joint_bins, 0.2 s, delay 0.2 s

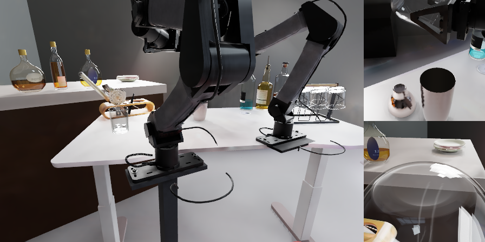R joints 16 69 45 23 -3 -1, 398 -102 309, 95 33 -2, 33 -95 1, 83. L joints 2 36 49 -30 50 14, 215 113 325, 65 -74 -21, -75 -66 0, 92. Camera -427 393 276, 86 -42 -30, -44 -90 0

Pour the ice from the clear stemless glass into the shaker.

118 140 156 54 136 127 118 128 128 128 128 128 128 255
